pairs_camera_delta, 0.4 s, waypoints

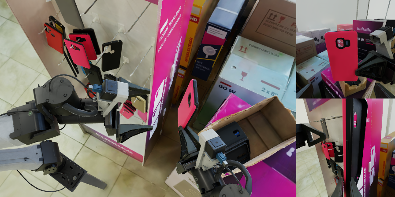R 87 75 534, -38 -85 38, 92 -28 28, 11. L -4 25 504, 100 -2 7, 5 89 -44, 88. Camera 809, 0 -44 -90

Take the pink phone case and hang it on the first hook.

R: position x=-20 y=+9 z=+6 rotation rx=+3.4 ry=+0.8 rz=-7.2 grip=-5 | L: position x=+11 y=-3 z=-7 rotation rx=+0.1 ry=+1.4 rz=-1.5 grip=-1
